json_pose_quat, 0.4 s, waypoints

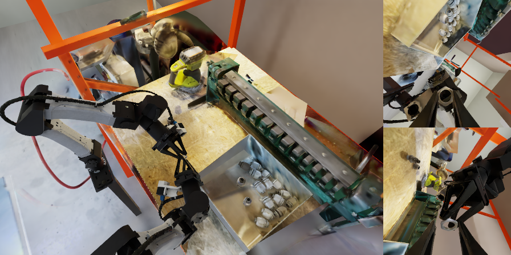R 283 -21 204, 29 96 -1, -36 12 93, 39. L 288 1 210, 30 -87 -40, 58 -16 80, 25. Camera 137 -301 875, 30 47 -83, 85 -52 1
{"right": {"position": [0.283, -0.021, 0.204], "rotation": [0.234, -0.033, 0.709, 0.664], "gripper": 0.039}, "left": {"position": [0.288, 0.001, 0.210], "rotation": [0.547, 0.761, 0.346, -0.049], "gripper": 0.025}}

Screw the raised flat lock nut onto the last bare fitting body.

{"right": {"gripper": 0.038}, "left": {"position": [0.287, 0.002, 0.206], "rotation": [0.544, 0.762, 0.349, -0.052], "gripper": 0.000}}
